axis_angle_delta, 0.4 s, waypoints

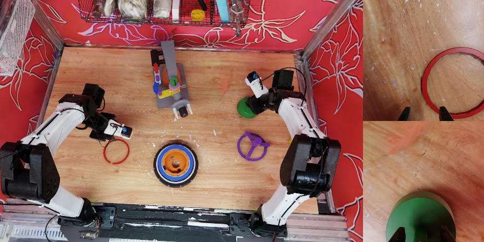R 460 -297 63, 42 26 -87, 53 -85 0, 37. L 293 239 54, -6 -25 -97, -97 24 0, 28. Camera 24 -38 890, 38 2 -93, 5 -100 -1

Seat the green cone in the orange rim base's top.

right position: 0.0 0.0 -0.1; rotation: 0.98 -0.18 0.12 0.1; gripper: 0.0
left gripper: 2.8
